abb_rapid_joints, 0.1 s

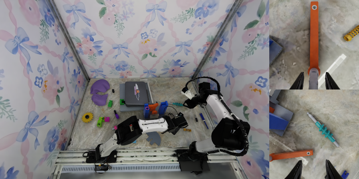R joints -11 86 69 -56 -17 -43, 328 -319 156, 33 24 -91, 57 -82 -2, 43. L joints -74 128 101 -36 -14 -23, 187 -199 68, 34 -36 -87, -74 -67 -1, 37. Camera -116 85 900, 62 -1 -78, -1 -100 0
T_ROB_R: MoveAbsJ [-11.3,86.2,69.3,-55.6,-17.1,-43.3], vmax, fine, tool0;
T_ROB_R: g_MoveTo 43.0;
T_ROB_L: MoveAbsJ [-74.2,128.1,101.4,-36.3,-13.7,-22.5], vmax, fine, tool0;
T_ROB_L: g_MoveTo 37.2;

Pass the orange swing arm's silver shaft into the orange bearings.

T_ROB_R: MoveAbsJ [-11.3,86.3,69.3,-55.6,-17.1,-43.3], vmax, fine, tool0;
T_ROB_R: g_MoveTo 42.6;
T_ROB_L: MoveAbsJ [-73.8,128.5,100.8,-36.3,-12.5,-22.4], vmax, fine, tool0;
T_ROB_L: g_MoveTo 37.1;
